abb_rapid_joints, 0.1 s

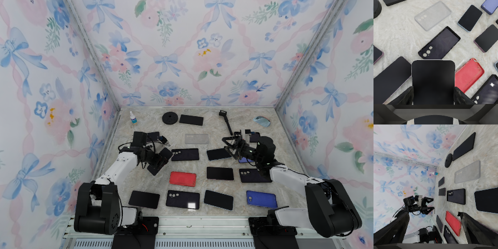R joints 12 78 29 32 -43 65, 326 -114 181, 53 82 -21, 9 -30 -95, 92. L joints -4 77 45 -33 27 32, 292 207 100, 35 -49 -80, -70 -70 12, 69. Camera -117 75 885, 63 0 -78, 0 -100 0
T_ROB_R: MoveAbsJ [12.3,77.6,29.0,32.4,-43.2,64.6], vmax, fine, tool0;
T_ROB_R: g_MoveTo 92.2;
T_ROB_L: MoveAbsJ [-4.2,77.0,45.4,-32.7,26.8,32.3], vmax, fine, tool0;
T_ROB_L: g_MoveTo 69.2;

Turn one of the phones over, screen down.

T_ROB_R: MoveAbsJ [17.0,83.4,26.7,56.0,-47.9,89.0], vmax, fine, tool0;
T_ROB_L: MoveAbsJ [-8.4,75.1,42.7,-10.9,32.5,-2.7], vmax, fine, tool0;
T_ROB_L: g_MoveTo 28.6;
